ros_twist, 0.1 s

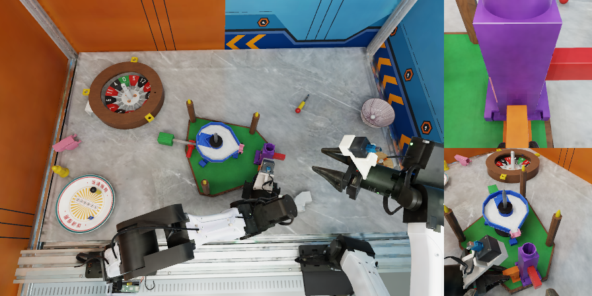R 213 -214 274, 50 75 -42, 83 -55 0, 44. L 245 -112 58, 84 -21 -50, -24 -97 1, 14. Camera 33 21 837, 36 -1 -93, -3 -100 0

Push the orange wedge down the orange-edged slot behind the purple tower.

right_twist: {linear: {x: 0.000, y: 0.000, z: 0.000}, angular: {x: 0.00, y: 0.00, z: 0.00}}
right_gripper: {position: 0.044}
left_twist: {linear: {x: 0.000, y: 0.000, z: -0.022}, angular: {x: 0.00, y: 0.00, z: 0.00}}
left_gripper: {position: 0.000}
